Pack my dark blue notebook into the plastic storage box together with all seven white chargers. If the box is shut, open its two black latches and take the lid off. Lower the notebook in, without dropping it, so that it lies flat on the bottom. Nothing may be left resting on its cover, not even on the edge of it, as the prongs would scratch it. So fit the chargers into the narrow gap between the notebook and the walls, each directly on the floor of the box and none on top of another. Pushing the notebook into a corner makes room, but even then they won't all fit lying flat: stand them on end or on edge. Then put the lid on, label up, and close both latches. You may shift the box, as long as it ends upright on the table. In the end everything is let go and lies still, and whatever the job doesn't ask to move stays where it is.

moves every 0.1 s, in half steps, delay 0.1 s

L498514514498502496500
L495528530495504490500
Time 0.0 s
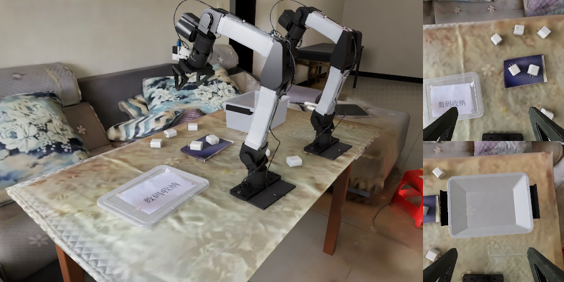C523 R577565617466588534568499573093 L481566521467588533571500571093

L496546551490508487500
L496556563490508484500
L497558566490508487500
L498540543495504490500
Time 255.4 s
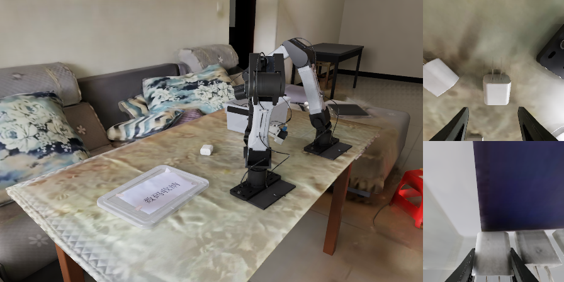C523 R565633598527594479561501580042 L542627520499600501474500403065

R515518492497500495490 L500496503
R515518492497500495490 L500504494497500500500
R515518492497500495490 L501508490
R515520492497500495490 L501510490
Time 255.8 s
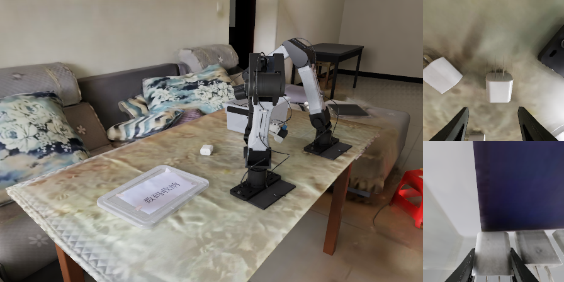C523 R565633598527594479561501580042 L542626520499600502474501403065

R515518492497500495490 L501510490
R516518490497500495490 L501510490
R515518492497500495490 L501510490
R515518492497500495490 L501510490
R515518492497500495490 L501510490
R515518492497500495490 L499508492
R515518492497500495490 L500506494
R515518492497500495490 L500504497
R515518492497500495490 L500502497
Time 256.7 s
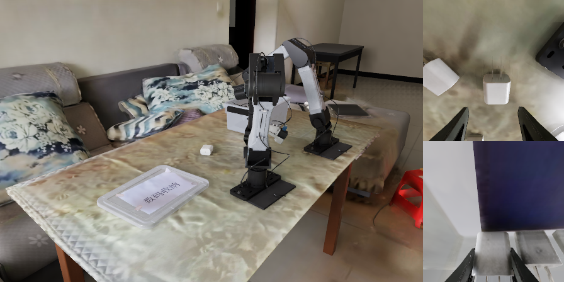C523 R565633598527594479561501580042 L542627519499600500474500403065

R515518492497500495490 L500502497
R515518492497500495490
R515518492497500495490
R515518492497500495490
R515518492497500495490
R515518492497500495490
R515518492497500495490
R514510493
R510502495497500497490
R508486497498500499490
R504470498
R507466495
R504464495
R508472494
R513474490
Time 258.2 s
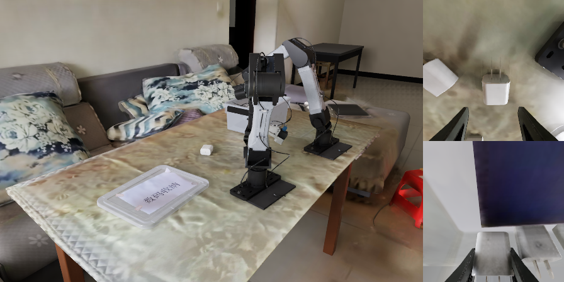C523 R566631597529593477561500580042 L542627519499600500474500403065

R513478490503500503490
R513484490
R512496492500500500490
R512506492
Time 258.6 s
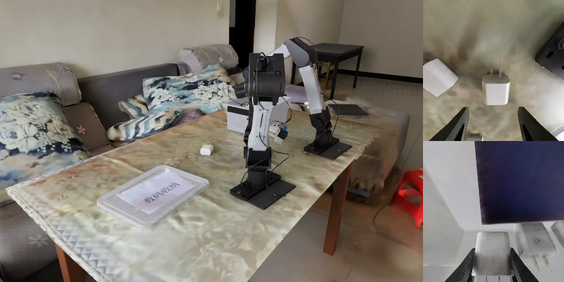C523 R566630597528593478561501580042 L542627519499600500474500403065

R512512492
R512516492498500499490
R511518493
R511520493
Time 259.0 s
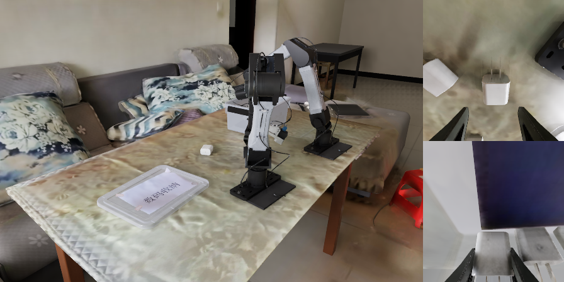C523 R566633597527594479561501580042 L542627519499600500474500403065

R511520493
R514524493497500495490
R508520497
R504518498497500497490
R503516500
R500514503
R496512505
R500514500
R505518497497498495490
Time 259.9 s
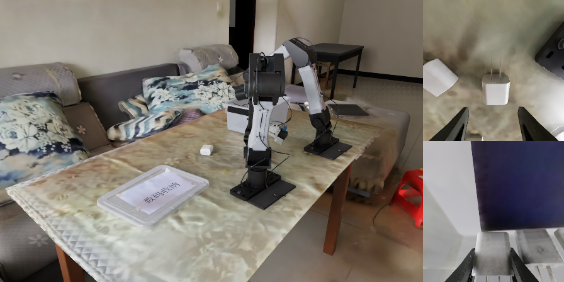C523 R566633597528594478561501580042 L542627519499600500474500403065

R505518497
R507518498
R507518498
R507518498
R507518498
R507518498
R507518498
R506518500
R507518498
R507518498
R507518498
R507518498
R507518498
R506512500
R506506500497500497490
R504498498
R504490498
R501490498497498495490
R501490498494498492490
R500490500494500492490
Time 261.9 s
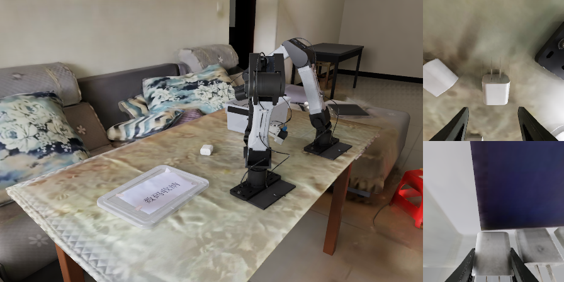C523 R566632597530592476561500580042 L542627519499600500474500403065

R499490502495500493490
R499490502
R499492502497500497490
R500496500
